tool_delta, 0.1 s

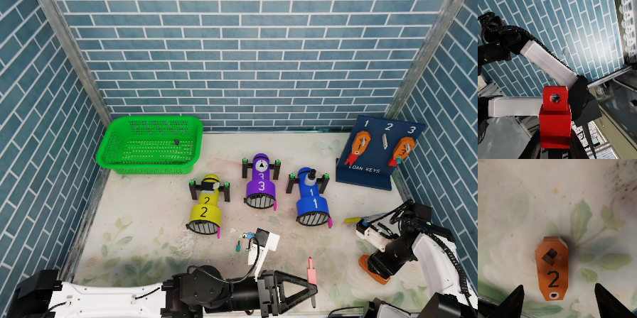R 410 826 279, -3 99 11, 78 -4 62, 72. L 127 548 136, 98 -17 4, -14 -91 -40, 23. Camera 886, 0 78 63, 100 0 0

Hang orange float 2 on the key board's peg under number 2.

R492498505504495500501 L498496499499502499477
